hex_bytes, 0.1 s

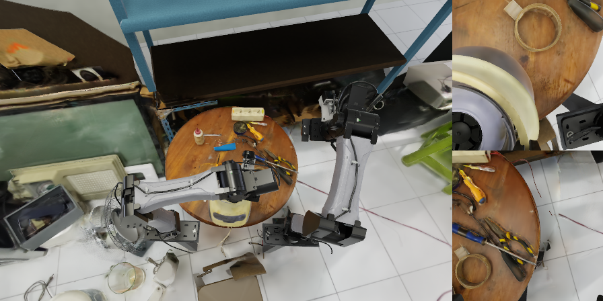R 291 646 405, 0 88 47, 100 1 -2, 92. L 62 742 247, 20 93 32, 97 -13 -23, 4. Camera 958, -1 89 46, 100 1 0

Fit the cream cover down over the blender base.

8008008008008008000008008008007F28057FCFFF
